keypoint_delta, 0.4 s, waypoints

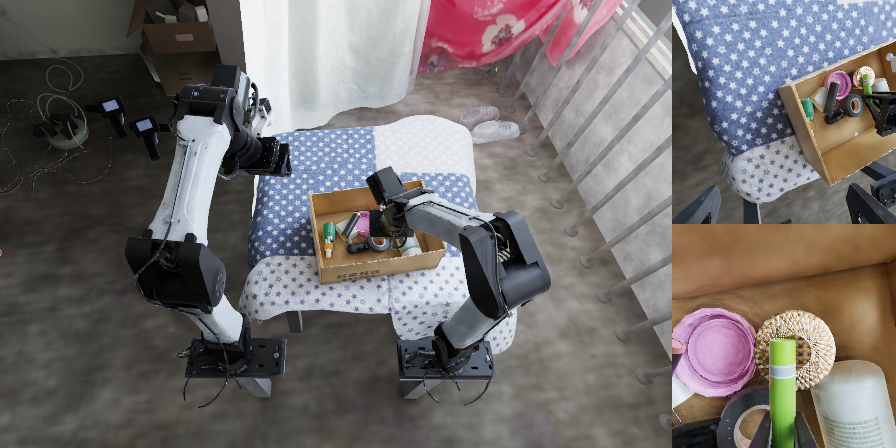R 148 847 505, 1 93 37, 100 -1 -1, 14. L -120 630 509, 30 92 26, 94 -25 -22, 81. Camera 901, 2 85 52, 100 -2 0

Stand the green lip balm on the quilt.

R502444490498500497470502501 L564537561563408412645478451
